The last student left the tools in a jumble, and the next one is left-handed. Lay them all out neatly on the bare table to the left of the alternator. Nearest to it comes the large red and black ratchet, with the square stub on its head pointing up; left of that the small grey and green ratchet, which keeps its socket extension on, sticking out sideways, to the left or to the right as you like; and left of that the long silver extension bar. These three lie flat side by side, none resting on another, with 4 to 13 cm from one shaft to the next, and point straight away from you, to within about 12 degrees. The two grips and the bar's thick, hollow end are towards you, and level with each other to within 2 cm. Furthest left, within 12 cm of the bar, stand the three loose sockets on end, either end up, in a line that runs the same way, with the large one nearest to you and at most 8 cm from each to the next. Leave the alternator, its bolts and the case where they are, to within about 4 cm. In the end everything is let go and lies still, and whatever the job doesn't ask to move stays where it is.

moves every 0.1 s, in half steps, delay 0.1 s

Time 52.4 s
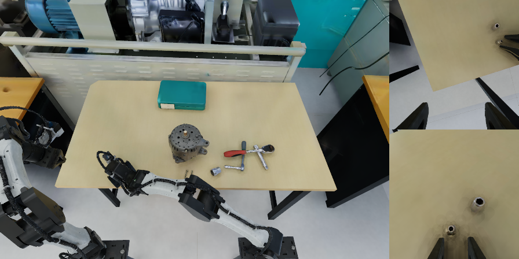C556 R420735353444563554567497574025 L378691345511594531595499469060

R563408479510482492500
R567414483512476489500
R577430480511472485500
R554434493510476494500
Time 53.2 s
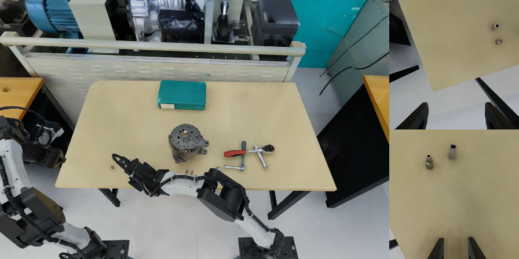C556 R444731347449572548553482583025 L378691345511594531595499469060

R551434488508476500535
R559438483510474500535
R579448478508474496518
R557446485508478500500
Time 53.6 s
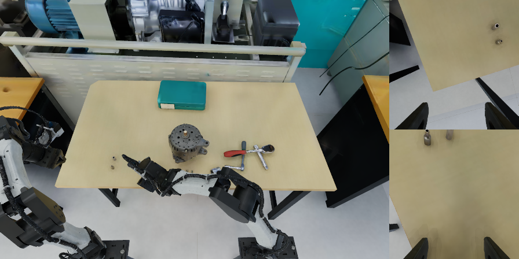C556 R456729345450574545545478586060 L378691345511594531595499469060

R553442487508478502500
R559446483508474502500
R579452476508474498500
R559452483506478500500
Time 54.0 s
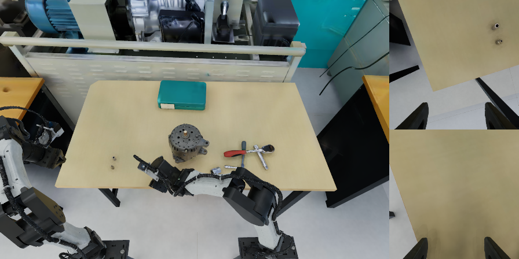C556 R465727344450575543539475589060 L378691345511594531595499469060

R555450483506476500500
R563456481506472498500
R585464476504470492500
R567466479504474494500
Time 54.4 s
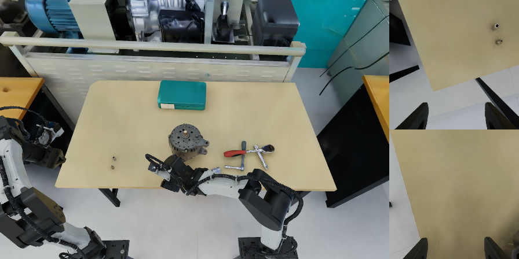C556 R477724344449575541531471591060 L378691345511594531595499469060

R567468479499470486500
R577476476495466476500
R579484474493468474500
R583478478490466466500
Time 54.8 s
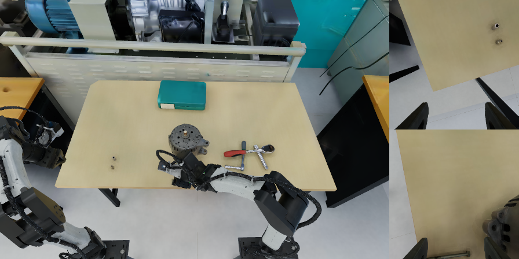C556 R485721345450578539522468592060 L378691345511594531595499469060

R581472480488462463500
R586464490486458459500
R592458496488458457500
R600468489488456455500
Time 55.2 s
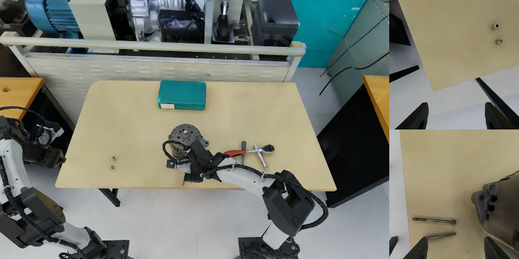C556 R498717350462587532504467594060 L378691345511594531595499469060

R605484483486456451500
R585496474484464461500
R583500476486466463500
R581504476488468463500
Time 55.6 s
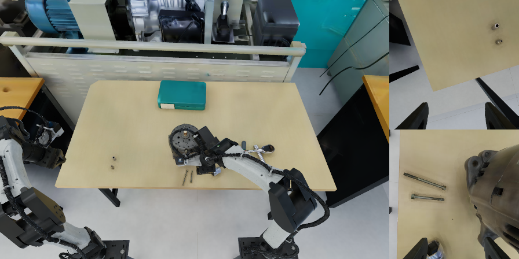C556 R508714352473593526486469594060 L378691345511594531595499469060

R581500484490470464500
R561496483491476472500
R551504480491480478500
R543512478491482482500
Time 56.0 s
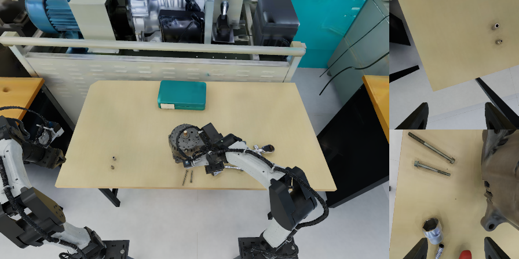C556 R517715354483596524472472592060 L378691345511594531595499469060

R541516478489484482500
R541520476489488484500
R539522472487488485500
R539522470487490487500
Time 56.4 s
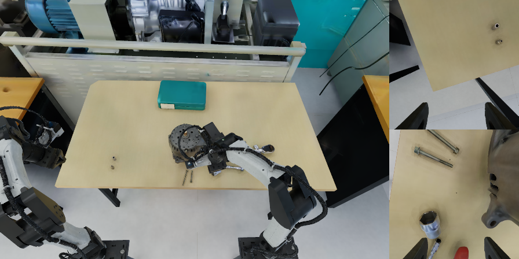C556 R519717355486596524466473590060 L378691345511594531595499469060

R539524470487490487500
R539526470487490487500
R535522472487492487500
R529516473488492491500
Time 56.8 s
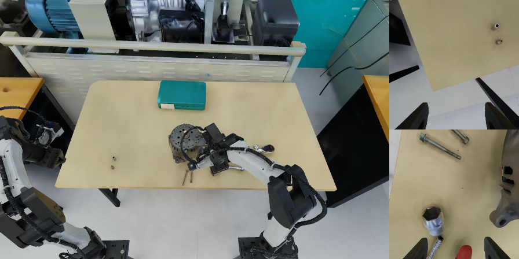C556 R522719355489597523463475590060 L378691345511594531595499469060

R523512473488494493500
R521510471490494492500
R521510471490496492500
R521508471490496494500
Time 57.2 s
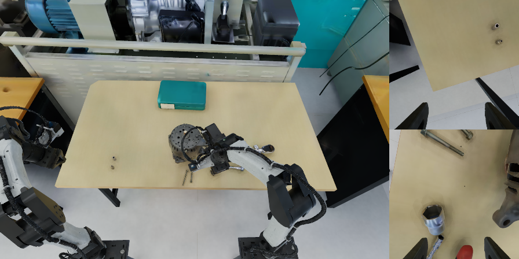C556 R522720355490597522462476589060 L378691345511594531595499469060

R517504475490496494500
R513500481492498496500
R509496486494498498500
R506496490
